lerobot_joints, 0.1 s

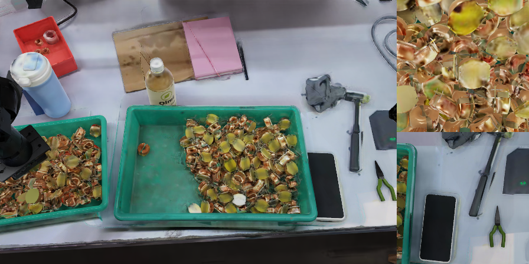R joints -13 77 98 -84 -7 -12, 274 -345 311, 46 2 -89, 0 -100 -2, 93. L joints 10 90 70 -61 -6 -30, 300 370 126, 13 14 -98, 65 -76 -2, 29. Camera 24 35 753, 47 -3 -88, -6 -100 0
{"right_j1.pos": -13.4, "right_j2.pos": 77.1, "right_j3.pos": 97.7, "right_j4.pos": -84.1, "right_j5.pos": -7.1, "right_j6.pos": -11.9, "right_grip.pos": 100, "left_j1.pos": 9.7, "left_j2.pos": 90.0, "left_j3.pos": 70.0, "left_j4.pos": -61.3, "left_j5.pos": -6.4, "left_j6.pos": -30.5, "left_grip.pos": 32}

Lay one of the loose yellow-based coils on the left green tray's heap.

{"right_j1.pos": -13.4, "right_j2.pos": 77.1, "right_j3.pos": 97.7, "right_j4.pos": -84.1, "right_j5.pos": -7.1, "right_j6.pos": -11.9, "right_grip.pos": 100, "left_j1.pos": 10.6, "left_j2.pos": 90.1, "left_j3.pos": 66.9, "left_j4.pos": -57.0, "left_j5.pos": -5.9, "left_j6.pos": -28.8, "left_grip.pos": 28}
